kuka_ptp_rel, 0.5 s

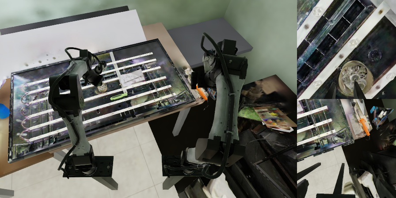R joints -12 78 99 -86 -5 -12, 273 -274 296, 43 0 -90, 2 -100 1, 92. L joints 5 121 93 -47 11 34, 465 242 48, 28 -16 -95, -50 -86 -1, 23. Camera -171 -22 881, 53 -3 -85, -1 -100 2

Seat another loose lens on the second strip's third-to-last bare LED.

L: PTP_REL {A1 -0.01, A2 0.01, A3 -0.15, A4 0.16, A5 0.01, A6 -0.03}
L: GRIP(22.7)
